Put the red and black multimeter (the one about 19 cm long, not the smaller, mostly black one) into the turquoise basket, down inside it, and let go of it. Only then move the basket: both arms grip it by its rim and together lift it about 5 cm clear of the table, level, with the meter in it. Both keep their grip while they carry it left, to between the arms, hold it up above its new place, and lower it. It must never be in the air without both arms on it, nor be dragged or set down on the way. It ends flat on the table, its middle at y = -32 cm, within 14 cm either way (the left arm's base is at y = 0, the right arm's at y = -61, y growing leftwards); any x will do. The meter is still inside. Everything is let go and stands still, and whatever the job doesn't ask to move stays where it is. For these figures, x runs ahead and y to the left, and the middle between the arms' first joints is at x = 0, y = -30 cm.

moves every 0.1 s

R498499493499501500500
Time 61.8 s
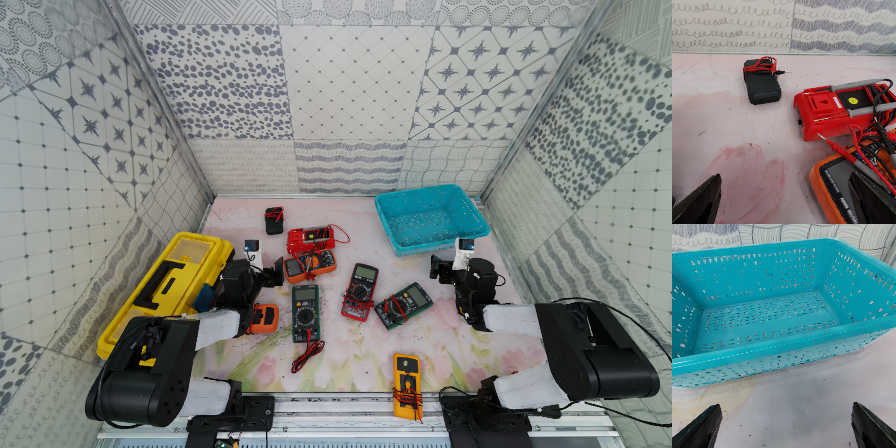C551 R593680359499540591600502500093 L449677353509542590600494493093

R497499486498501500500
R485494479495502501500
R474487476492504502500
R476488481493505502500
R477491486490508501500
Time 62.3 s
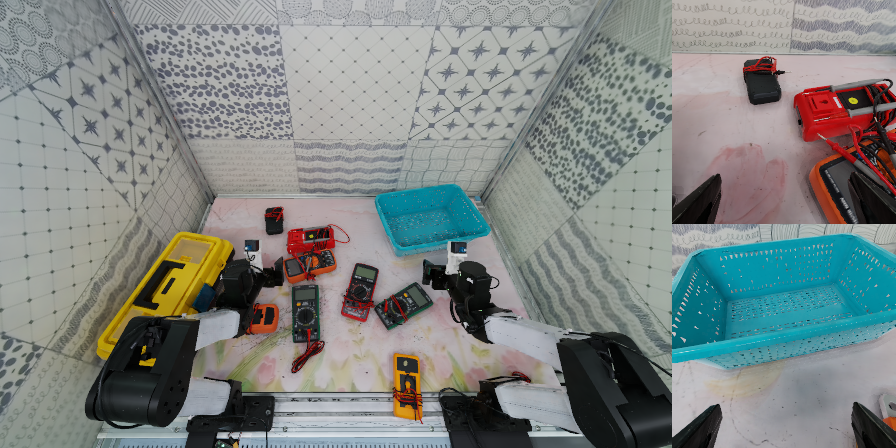C551 R584676352496544590600504502093 L449677353509542590600494493093

R477492492488510501500
R469486494488510501500
R480486495492509501500
R482489494491511500500
R479494492489512500500
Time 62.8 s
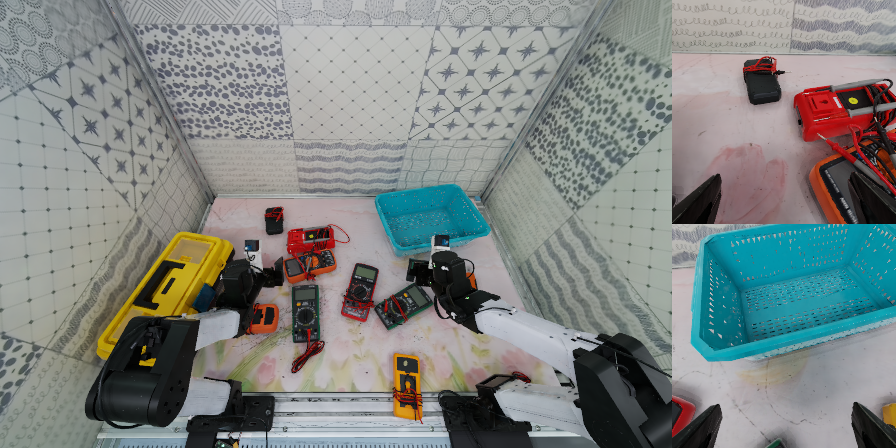C551 R571673350501556583600505495093 L449677353509542590600494493093

R468490493488511500500
R478495495490509500500
R482504492489511499500
R480510491487511499500
R468510492486511499500
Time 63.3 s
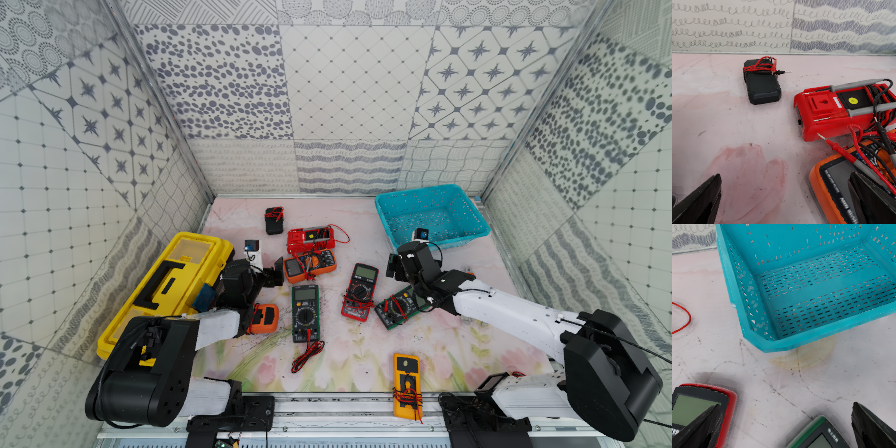C551 R556672349505567574599505488093 L449677353509542590600494493093

R477505493490509500500
R480505492490510499500
R479508491489511498500
R467508493488510499500
R476507492490508498500
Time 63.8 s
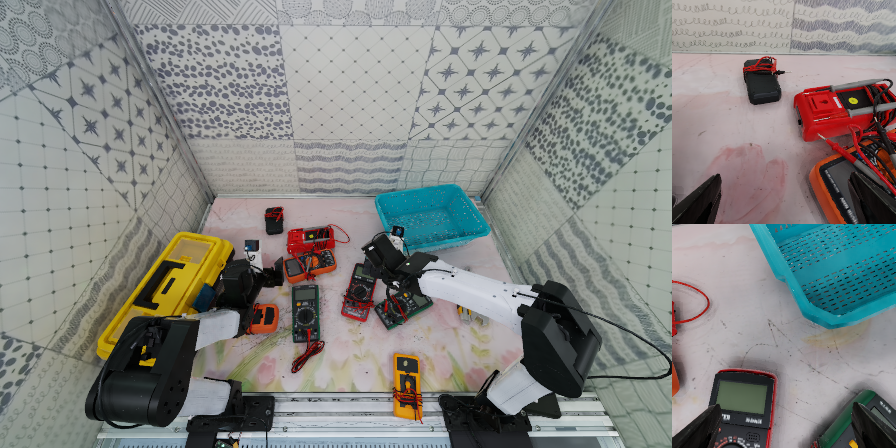C551 R541675348508576564598506481093 L449677353509542590600494493093

R482507490490508498500
R485506490490508498500
R481506492491507498500
R482507491491506498500
R487507490492505498500
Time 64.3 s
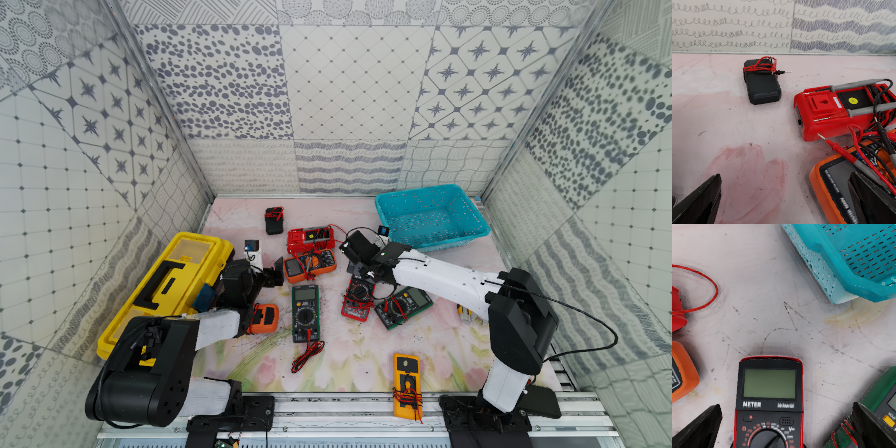C551 R532676347512582556596505473093 L449677353509542590600494493093

R492506491493504498500
R494504492494503498500
R494503493494502498500
R493503494495502498500
R492504494495502498500
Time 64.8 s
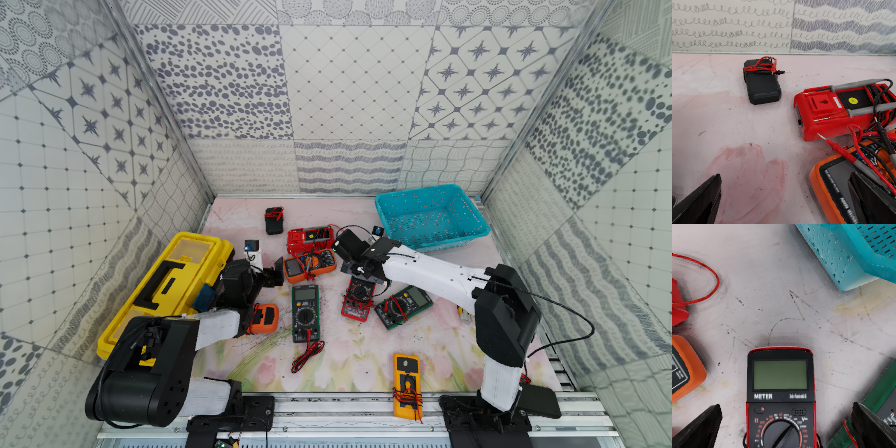C551 R528677346513585552595504470093 L449677353509542590600494493093

R493504493495502497500
R494504493495502497500
R498503494496501497500
R501502494497501497500
R502501495498500497500
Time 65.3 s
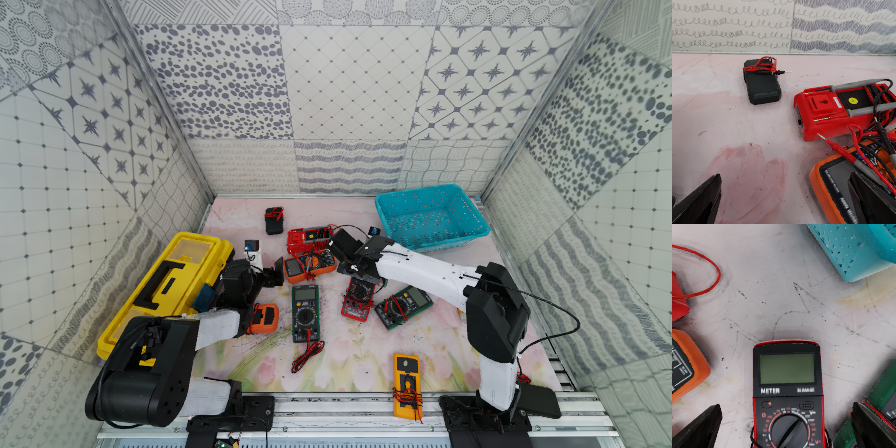C551 R526678345513586549595503469093 L449677353509542590600494493093

R502501495498500497500
R502501496498500498500
R501501497
R500501498
hold
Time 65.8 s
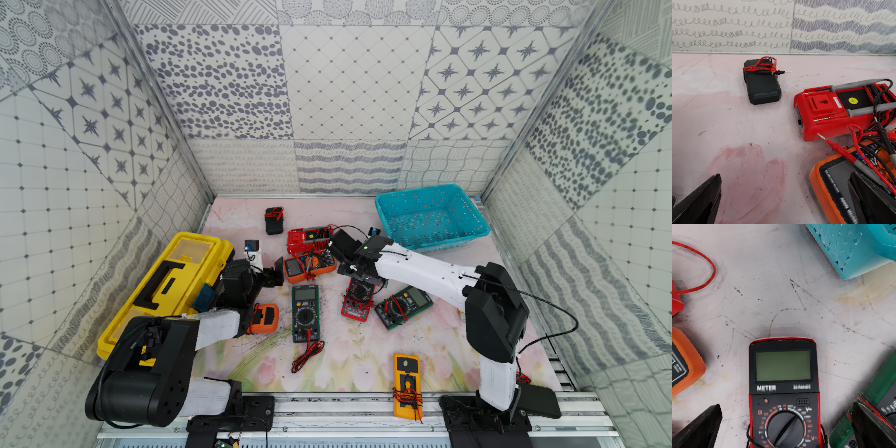C551 R526678344515587547595501469093 L449677353509542590600494493093

hold
hold
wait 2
R499507499501498500500
R497515496501497500500
R497528496500496500500
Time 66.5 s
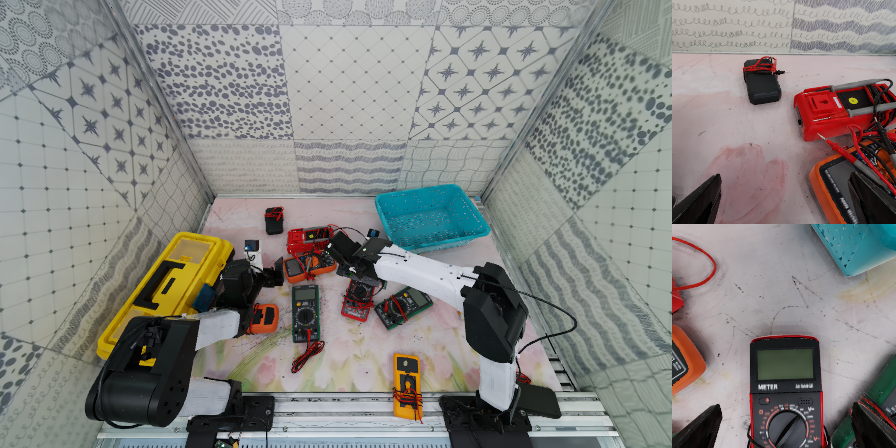C551 R526680344514587548595501469093 L449677353509542590600494493093

R499535496500497499500
R499535499
R498529500
R498523501
R498519501
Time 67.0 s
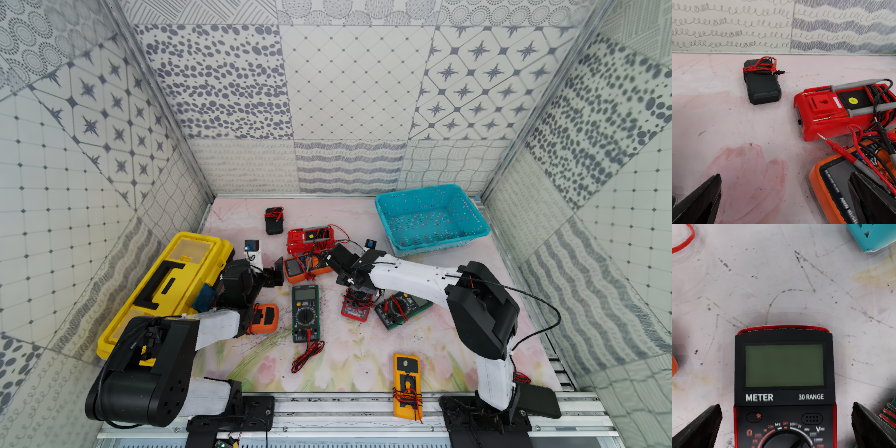C551 R525691343514587547595500470093 L449677353509542590600494493093

R499518500
R501517499
R502516498
R502515498
R502515498
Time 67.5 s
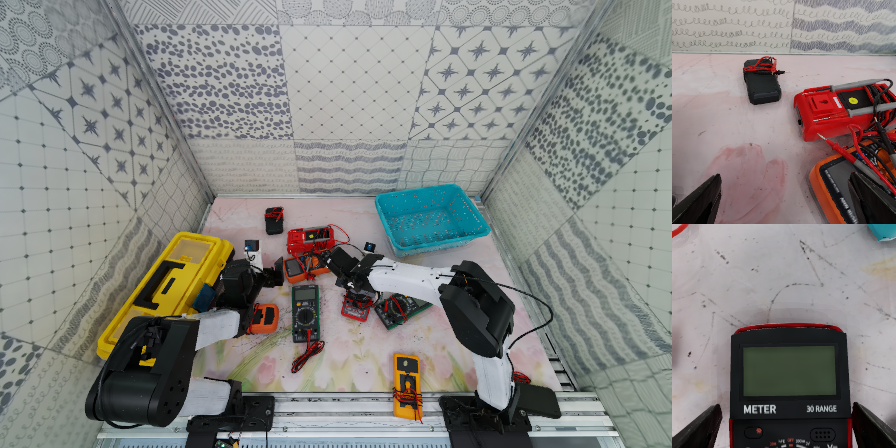C551 R525695344514587548595502470093 L449677353509542590600494493093

R502516498
R502513497
R503510497
R503507497
R503506497
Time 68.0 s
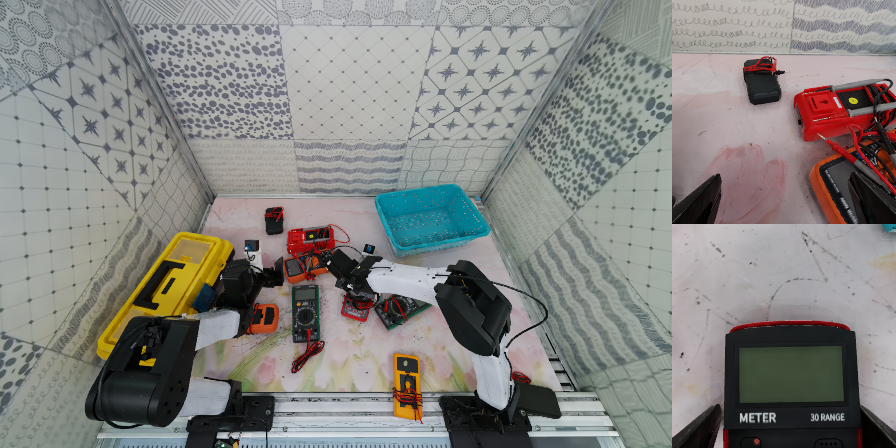C551 R525697344514587548595502470093 L449677353509542590600494493093

R503506497
R503506497
R502504498
R501502499
hold
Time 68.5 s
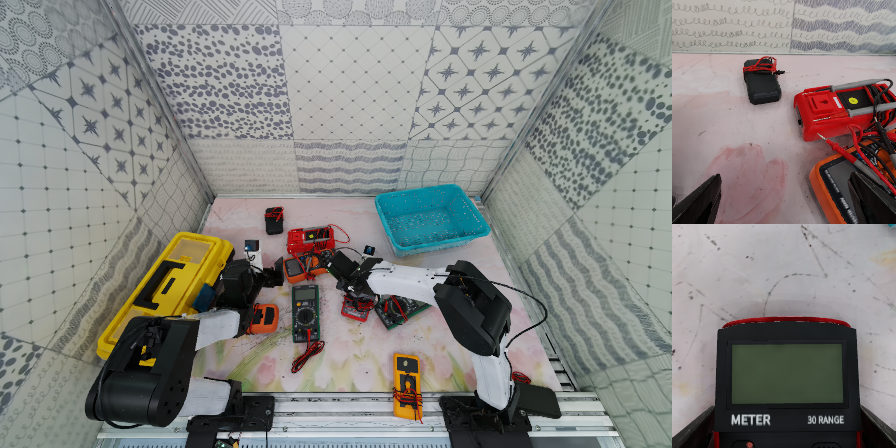C551 R525699343514587548596501471093 L449677353509542590600494493093

hold
hold
hold
hold
R500500500500500500460
R500500500500500500460
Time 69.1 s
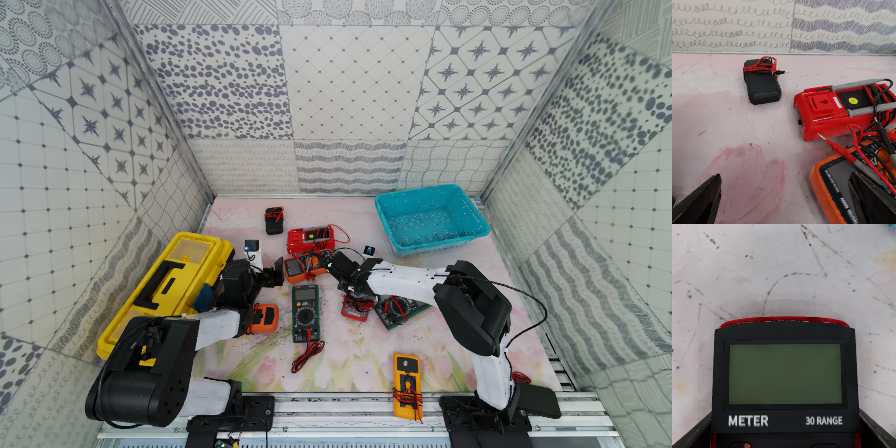C551 R526699343514587548596500472084 L449677353509542590600494493093

R500499500500500500460
R500499500500500500460
R500499500500500500460
R500491500
R500483500
R500461500501501501490
R500439502502503501490
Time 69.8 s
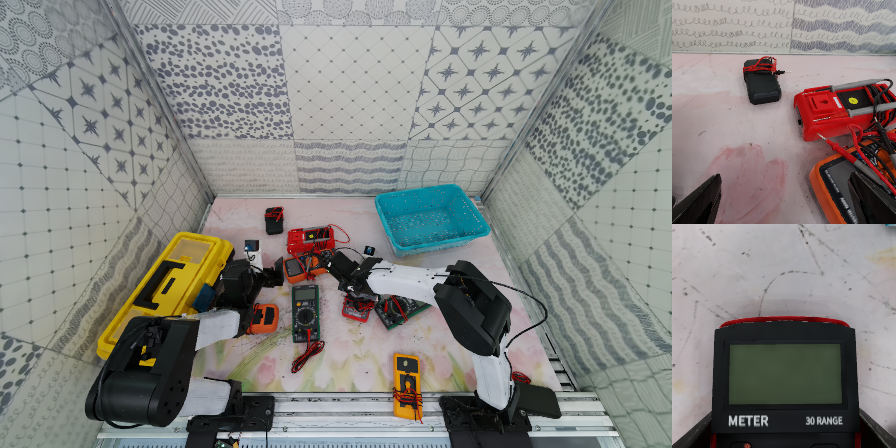C551 R526698342515587547596499472085 L449677353509542590600494493093

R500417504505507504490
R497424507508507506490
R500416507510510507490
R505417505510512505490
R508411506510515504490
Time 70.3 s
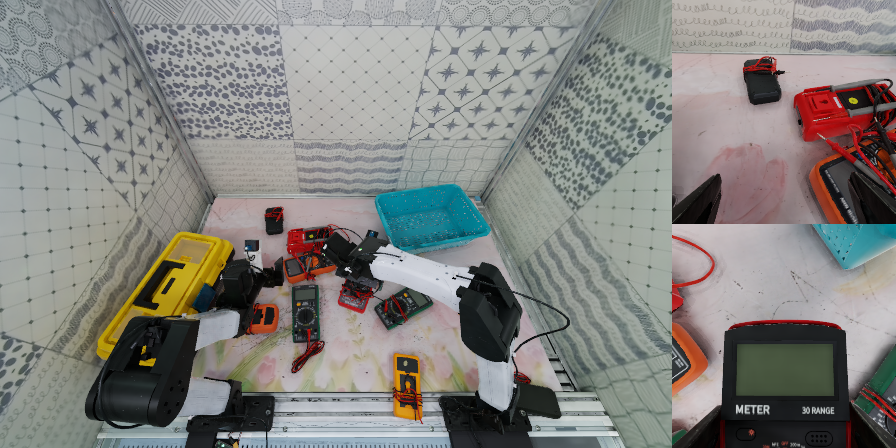C551 R524676344516587548593502464067 L449677353509542590600494493093

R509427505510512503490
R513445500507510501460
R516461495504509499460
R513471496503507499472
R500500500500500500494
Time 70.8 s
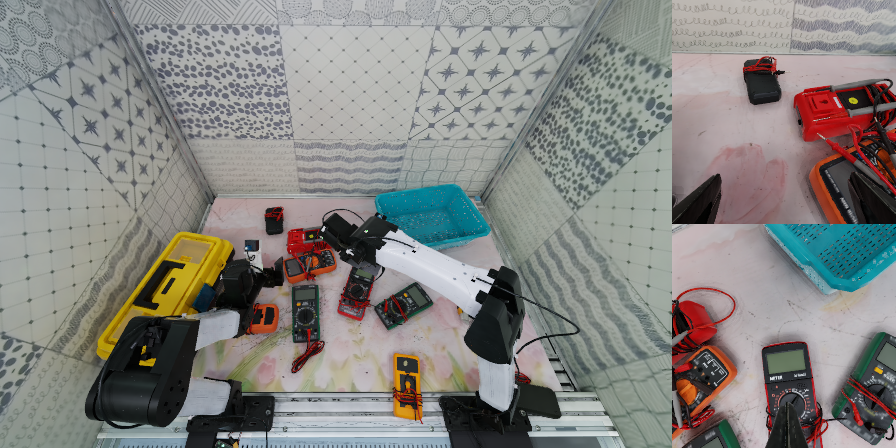C551 R525661345518584551590508456000 L449677353509542590600494493093

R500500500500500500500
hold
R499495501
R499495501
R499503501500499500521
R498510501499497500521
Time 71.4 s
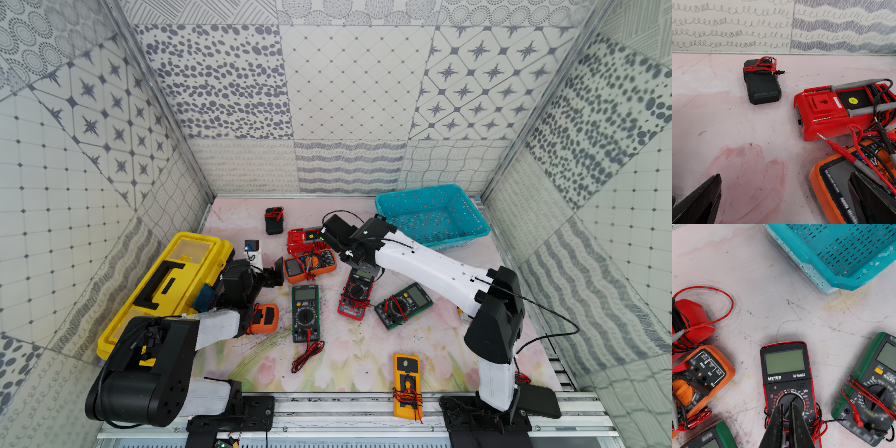C551 R525662344518584551590507457013 L449677353509542590600494493093

R497520500498495499540
R497524500497493498540
R495522501498493499538
R494517503498494500519
R495515503499495501507
